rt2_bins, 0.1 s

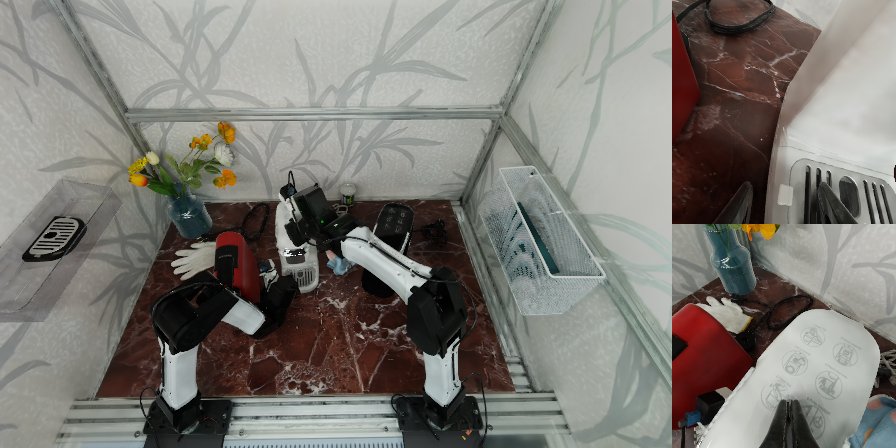R 423 56 252, 60 52 -60, 65 -76 0, 0. L 379 110 28, 88 3 -47, 22 -91 35, 47. Camera -120 -58 903, 64 0 -77, -1 -100 -1

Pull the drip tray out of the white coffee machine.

0 128 128 128 128 128 128 255 128 128 128 128 128 128 134
